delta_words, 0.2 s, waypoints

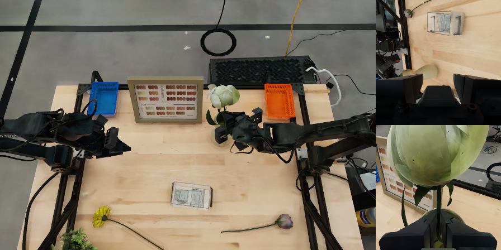R 116 837 408, -51 45 73, 85 15 51, 3. L -211 792 265, 75 66 -4, -66 75 3, 45. Camera 1047, -1 91 40, 100 1 0

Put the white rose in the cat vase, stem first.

R right 0 tipaway 0 close 3 L right 0 tipaway 0 open 1
